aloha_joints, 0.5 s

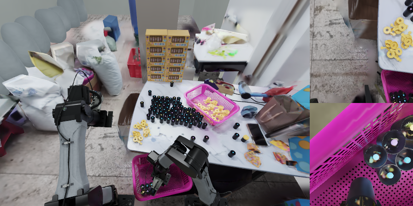R joints 52 119 44 -17 -16 -101, 123 3 -105, -23 14 -96, 45 89 2, 27. L joints 14 76 99 -83 7 12, 276 276 318, 50 1 -87, 0 -100 0, 92. Camera -96 19 846, 68 2 -74, 3 -100 0
[0.243, 1.332, 1.725, -1.452, 0.117, 0.210, 1.00, 0.908, 2.079, 0.760, -0.291, -0.275, -1.769, 0.29]

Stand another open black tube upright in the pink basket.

[0.243, 1.332, 1.725, -1.452, 0.117, 0.210, 1.00, 0.925, 2.208, 0.755, -0.181, -0.281, -1.738, 0.18]
